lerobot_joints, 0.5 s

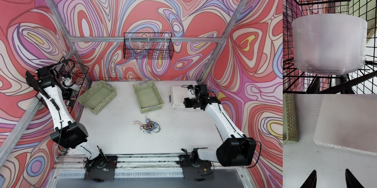R joints 2 76 65 -46 -2 -5, 344 -290 187, 56 5 -83, 11 -99 1, 46. L joints 33 97 118 -82 0 38, 314 507 311, 40 26 -88, -2 -96 -29, 30. Camera -130 50 879, 63 -1 -78, -1 -100 0
{"right_j1.pos": 1.9, "right_j2.pos": 76.2, "right_j3.pos": 65.5, "right_j4.pos": -45.6, "right_j5.pos": -1.5, "right_j6.pos": -4.6, "right_grip.pos": 51, "left_j1.pos": 33.5, "left_j2.pos": 96.8, "left_j3.pos": 117.7, "left_j4.pos": -82.5, "left_j5.pos": 0.2, "left_j6.pos": 37.8, "left_grip.pos": 33}

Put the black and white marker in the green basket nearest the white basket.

{"right_j1.pos": 2.1, "right_j2.pos": 76.2, "right_j3.pos": 66.5, "right_j4.pos": -47.3, "right_j5.pos": -2.5, "right_j6.pos": -4.9, "right_grip.pos": 50, "left_j1.pos": 33.7, "left_j2.pos": 96.2, "left_j3.pos": 116.9, "left_j4.pos": -81.2, "left_j5.pos": 0.5, "left_j6.pos": 38.1, "left_grip.pos": 33}
